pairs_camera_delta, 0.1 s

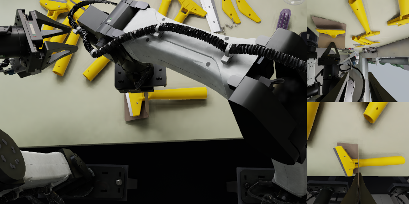R -18 -33 657, 10 32 94, 99 -7 -9, 1. L -173 -126 587, 79 -17 59, -39 -88 27, 44. Camera 697, -9 -28 -96

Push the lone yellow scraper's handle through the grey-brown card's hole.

R: position x=+14 y=+1 z=+13 rotation rx=+1.7 ry=+10.9 rz=-1.8 grip=-1 | L: position x=-5 y=+13 z=+1 rotation rx=-1.5 ry=+0.0 rz=-2.0 grip=+1
